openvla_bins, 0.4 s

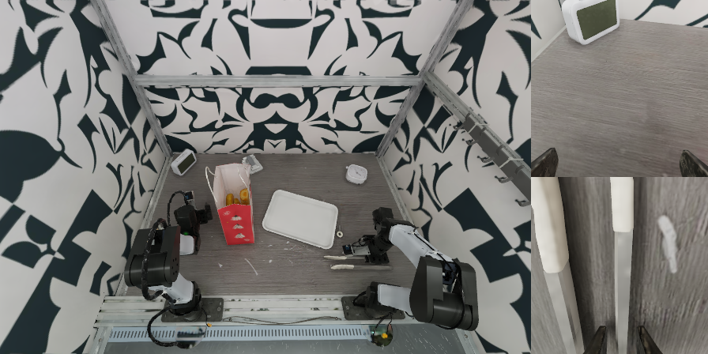R 391 309 864, -1 63 78, -1 -78 63, 25. L -299 127 952, -18 -42 89, 98 -15 13, 92. Camera 882, 1 -63 -78

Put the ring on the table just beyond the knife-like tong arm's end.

126 99 114 127 134 134 71 128 128 128 128 128 128 255
